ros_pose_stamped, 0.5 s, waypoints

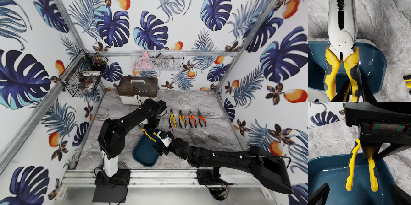R 186 33 123, 53 74 -43, 81 -58 0, 93. L 250 77 116, -12 5 -99, 86 -50 -13, 16. Camera -53 60 802, 62 0 -78, 0 -100 0
right_pose: {position: {x: 0.1855, y: 0.0334, z: 0.1227}, orientation: {x: -0.752, y: -0.385, z: -0.476, w: 0.245}}
right_gripper: {position: 0.0931}
left_pose: {position: {x: 0.2497, y: 0.0768, z: 0.1160}, orientation: {x: -0.864, y: -0.500, z: 0.040, w: 0.050}}
left_gripper: {position: 0.0159}

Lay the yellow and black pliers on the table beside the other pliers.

right_pose: {position: {x: 0.1993, y: 0.0511, z: 0.1135}, orientation: {x: -0.751, y: -0.379, z: -0.474, w: 0.259}}
right_gripper: {position: 0.0930}
left_gripper: {position: 0.0000}
